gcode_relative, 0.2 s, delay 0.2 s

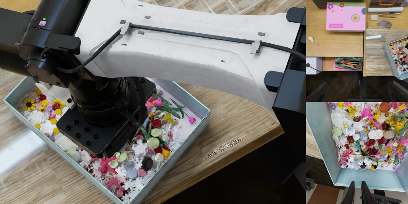R 253 9 84, -25 -3 -97, 37 -92 -7, 13. L 273 278 312, 46 2 -89, 2 -100 -1, 95. Camera 58 74 844, 27 -15 -95, -50 -87 0

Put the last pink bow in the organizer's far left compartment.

T1 G91 G1 X0.2 Y1.0 Z-11.4 A0.2 B-0.2 C-0.1 S12.0
